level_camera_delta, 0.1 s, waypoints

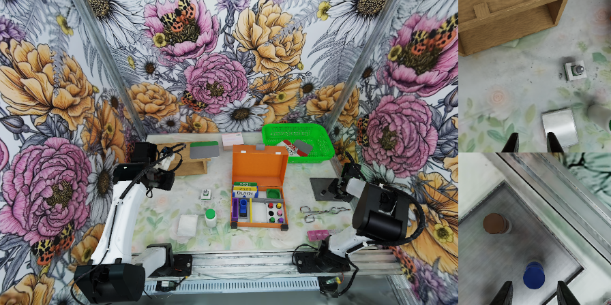R 531 837 458, 32 88 35, 72 1 -69, 39. L -233 645 403, 11 88 46, 97 0 -24, 26. Camera 881, 0 76 65, 100 0 0

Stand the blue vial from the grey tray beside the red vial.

R505503507499500499501 L500500499500500500499
